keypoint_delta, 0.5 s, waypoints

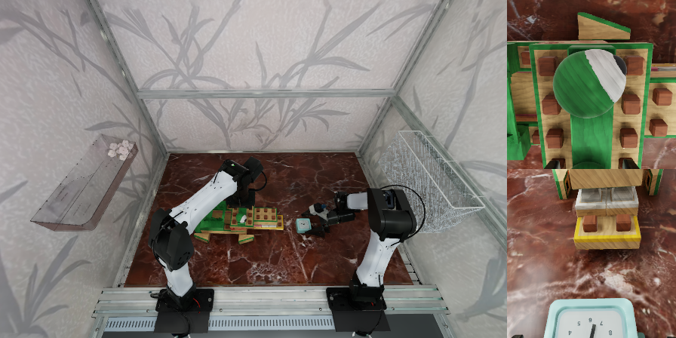R 225 850 398, -92 40 -3, -1 7 100, 83. L -50 713 410, 0 99 15, 100 1 -4, 37. Camera 886, -1 77 64, 100 1 0

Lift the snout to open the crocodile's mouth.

R480397502554574491611626463 L500500500497500500506501500
